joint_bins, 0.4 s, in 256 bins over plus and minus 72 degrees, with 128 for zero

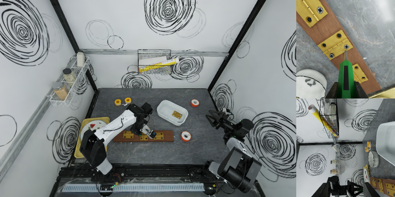R joints -40 70 29 43 -83 92, 298 -327 251, 71 71 0, -1 1 -100, 49. L joints -41 93 82 -76 0 81, 223 112 151, 4 -3 -100, -85 53 -5, 21. Camera -122 74 900, 64 -2 -77, 0 -100 2

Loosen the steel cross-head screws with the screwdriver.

128 128 128 128 128 128 139 127 132 128 128 128 130 0
